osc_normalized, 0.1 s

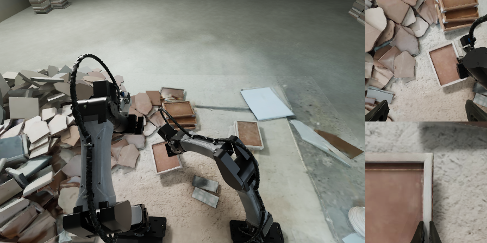R 343 110 50, 38 10 -92, 34 -94 3, 9. L 276 268 318, 46 -3 -89, -1 -100 3, 93. Camera -101 43 824, 64 4 -77, 4 -100 -2

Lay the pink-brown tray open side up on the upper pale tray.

[0.001, 0.002, -0.003, 0.002, -0.001, -0.007, 1.00, 0.000, 0.000, 0.000, 0.000, 0.000, 0.000, -1.00]
